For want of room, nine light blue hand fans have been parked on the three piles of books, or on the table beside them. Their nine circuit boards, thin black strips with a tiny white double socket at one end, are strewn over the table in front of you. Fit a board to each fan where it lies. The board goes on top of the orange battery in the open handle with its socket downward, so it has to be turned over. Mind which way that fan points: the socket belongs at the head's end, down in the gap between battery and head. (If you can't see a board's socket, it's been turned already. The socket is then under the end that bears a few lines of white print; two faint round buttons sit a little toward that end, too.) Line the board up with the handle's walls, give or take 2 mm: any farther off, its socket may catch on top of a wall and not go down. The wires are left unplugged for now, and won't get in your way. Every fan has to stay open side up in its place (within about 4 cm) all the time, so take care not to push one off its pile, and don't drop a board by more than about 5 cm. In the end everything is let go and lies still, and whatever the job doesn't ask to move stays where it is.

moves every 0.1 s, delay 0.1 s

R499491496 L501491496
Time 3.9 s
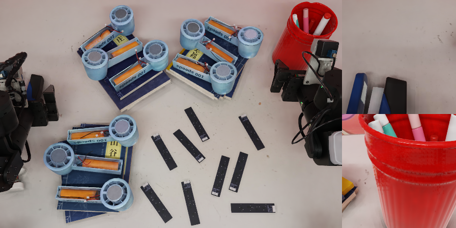C564 R576654360500531595600503499093 L422662345490542590599507508094

R499482492 L502481493
R494477482495500502500 L506474488496506499500
R489478473489500505500 L508473484492511499500
R483492466482500507460 L515481480486517499481
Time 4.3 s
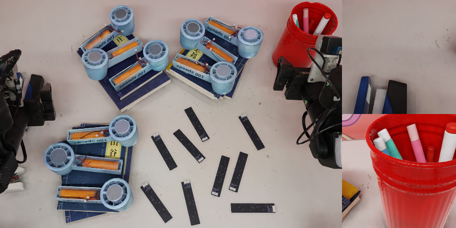C564 R575647358499531595600504500093 L423655343491542590600506507094

R480506462476500507460 L521488478483521499481
R481515461473502507460 L527496474480524499490
R482516460473503507476 L529499472480525498500
R483514458473504507486 L530498470481525498500
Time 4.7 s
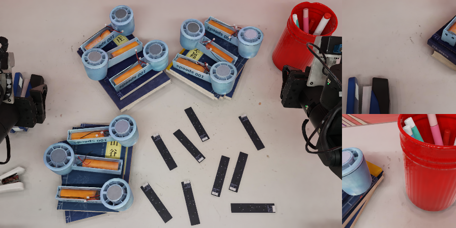C564 R568644347494545589599511501039 L428648338507551585599504489075

R484512458474504506500 L530494470483525498500
R485511458475505506500 L531491469484526497500
R485510457475506505500 L530488470486526497500
R485510456476506505500 L531488469487527496500
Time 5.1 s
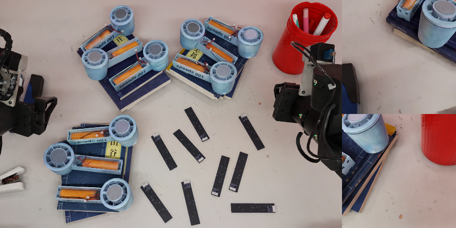C564 R560646335491566574598518497031 L436645330529565570593497464075

R485508456476507505500 L533487468487527495500
R486508457477507504500 L533487467488527494500
R487507457477508504500 L532487467488527494500
R487507457477508503500 L532488466488527493500
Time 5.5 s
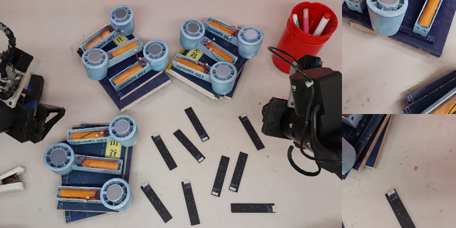C564 R554648324488579561597521491031 L443641324544570557584490447075

R487508457477508503500 L532487466488527493500
R486509458477508502500 L533485466489528492500
R486511458477508502500 L533484466489528491500
R491507469482507501500 L524487473492520493500
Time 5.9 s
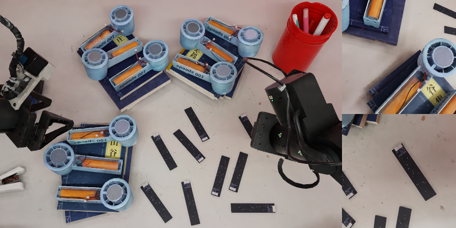C564 R548649313488589544596522482031 L451638317559572537569480430075

R492507471484506501500 L522487473493519492500
R492506474485506501500 L520487475494517492500
R490506474486504502500 L521485477494517492500
R493504480489504501500 L517487482495514493500
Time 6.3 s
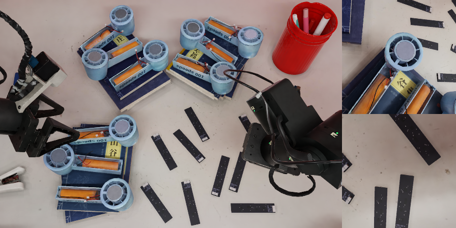C564 R544652305488595530595520475031 L456636312567571522556472422075

R495504484490504501500 L515487483496512494500
R496505486491503501500 L513487484496511494500
R496505488491502501500 L513487485496510494500
R496505488492502500500 L512487486496509493500
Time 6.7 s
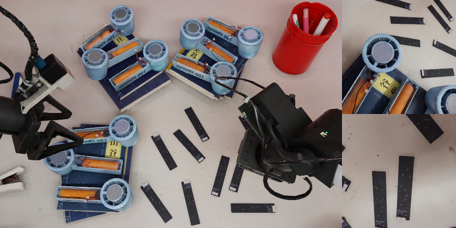C564 R542654301488597523594519470031 L459635309570570513547468418075

R496505488492501500500 L511488486496509494500
R496505488493501500500 L511488487497509494500
R497505489493501500500 L512487487497509494500
R498504490494501499500 L510488488497507494500
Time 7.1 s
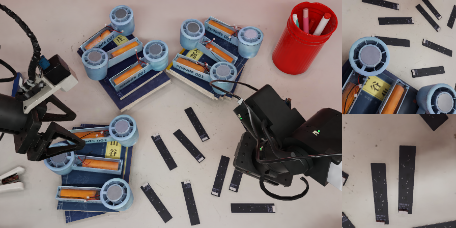C564 R541656299487597518593518468031 L461634307573568507541465416075

R500504491494501499500 L508489490497505494500
R501502493496500499500 L506490492497504495500
R502501493496500499500 L506491493498503496500
R502501494497500498500 L506491494498503496500
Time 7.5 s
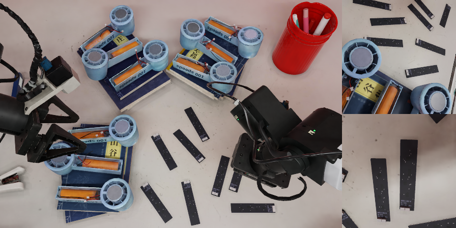C564 R540657298486598516593518467031 L462633306574567504538464415075

R502501494497500498500 L505491494498503496500
R503501494497500498500 L505491495498502496500
R503501494497500498500 L505491495498502496500
R503501494497500498500 L505491495498502496500
R503501494497500498500 L505491495499502496500
R503501494497500498500 L505491495498502496500
R503501494497500498500 L505491495498502496500
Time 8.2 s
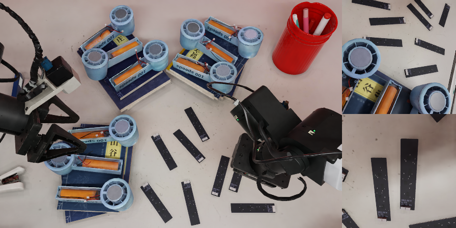C564 R540657298486598515592518467031 L462633306574567504537464415075

R502501495497500498500 L505491495498502496500
R501500497 L505491495498502496500
L505491495498502496500
R499498500 L505493495499502496500
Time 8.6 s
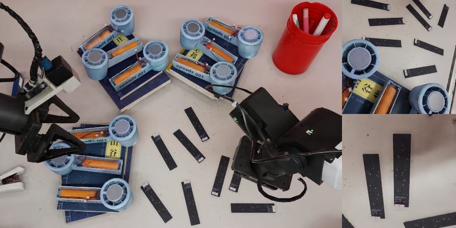C564 R541658297488598513593515466031 L462632305574567503537463415075

R499497501 L503496496499502497500
R498497501 L502498497
R498497502 L501499498
R498497502
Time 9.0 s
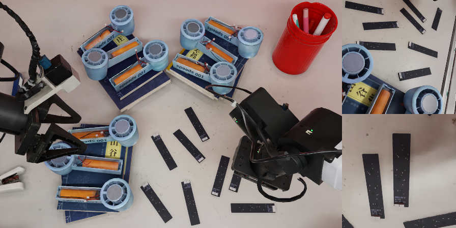C564 R541658297488599513593515466031 L463631305576565502535461415075

R498497502
R498497502
R498497502
R498498502
R499499501
hold
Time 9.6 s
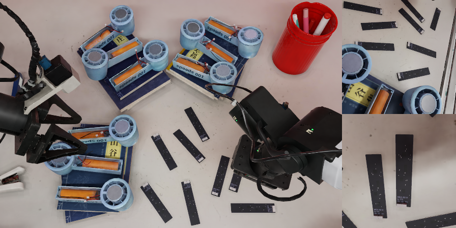C564 R540657297488598513593516466031 L463631304576565501534461414075

hold
R499511501497500498500
R497523503495500496500
R497533503492500494500
R496533504493500494500
